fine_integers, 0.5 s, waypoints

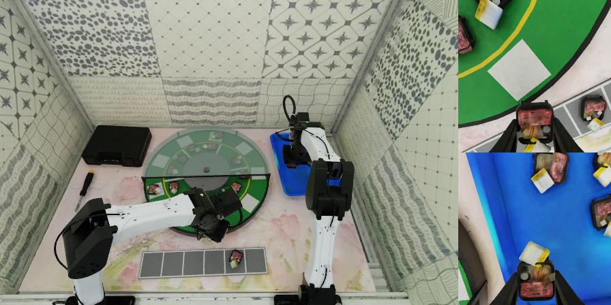R 494 -327 69, 21 -1 -98, -6 -100 0, 36. L 210 -23 76, 17 -8 -98, -47 -88 -1, 37. Camera -110 -61 874, 63 -1 -77, -1 -100 1
49407,-32741,6949,31209,-960,3267,3637,21021,-2289,7560,29999,-7574,2813,3662

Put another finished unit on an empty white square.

46017,-28249,9157,31262,378,3889,1929,15183,-2169,5988,31259,-452,4095,2078
